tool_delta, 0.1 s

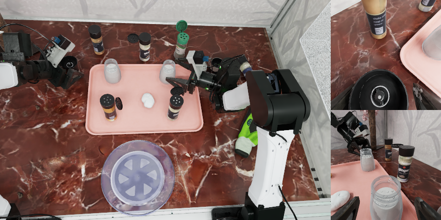R 92 648 471, -93 7 36, 36 0 93, 81. L -251 675 475, 51 65 56, 75 -2 -66, 80. Camera 711, 9 89 44, 100 -10 0

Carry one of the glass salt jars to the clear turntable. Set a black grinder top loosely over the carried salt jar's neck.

R496499509502500501499 L502495500504500501499
